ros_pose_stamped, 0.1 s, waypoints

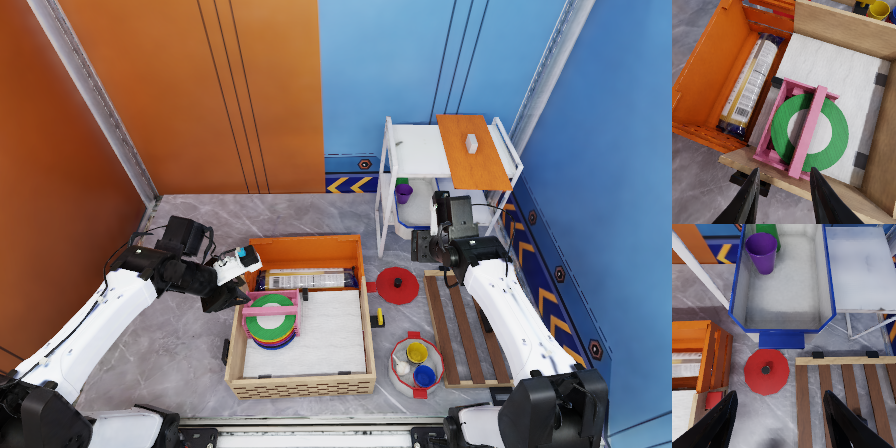R 366 -268 235, 67 1 -74, 0 -100 -1, 72. L 265 156 200, 24 -53 -81, -92 -38 -3, 41. Camera -140 -52 891, 65 0 -76, -1 -100 -1
right_pose: {position: {x: 0.3663, y: -0.2677, z: 0.2349}, orientation: {x: -0.933, y: 0.002, z: -0.361, w: 0.006}}
right_gripper: {position: 0.0715}
left_pose: {position: {x: 0.2652, y: 0.1559, z: 0.2001}, orientation: {x: 0.789, y: -0.534, z: 0.261, w: 0.160}}
left_gripper: {position: 0.0409}

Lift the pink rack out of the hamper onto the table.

right_pose: {position: {x: 0.3659, y: -0.2684, z: 0.2343}, orientation: {x: -0.933, y: 0.004, z: -0.359, w: 0.005}}
left_pose: {position: {x: 0.2552, y: 0.1320, z: 0.1932}, orientation: {x: 0.739, y: -0.601, z: 0.239, w: 0.187}}
left_gripper: {position: 0.0398}
